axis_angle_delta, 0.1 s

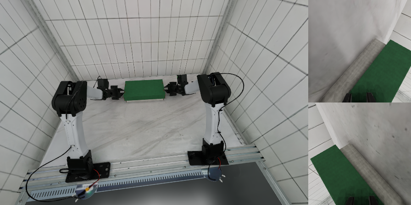R 521 -166 46, 68 53 -51, -62 4 -78, 16. L 529 163 40, 62 -59 -52, 62 -3 78, 15. Camera -164 -1 675, 66 -7 -75, -11 -99 0

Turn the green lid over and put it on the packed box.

right position: 0.0 0.7 -0.4; rotation: 0.51 0.24 0.82 1.9; gripper: 1.5
left position: 0.2 -0.7 -0.3; rotation: 0.05 0.38 -0.93 1.1; gripper: 1.5
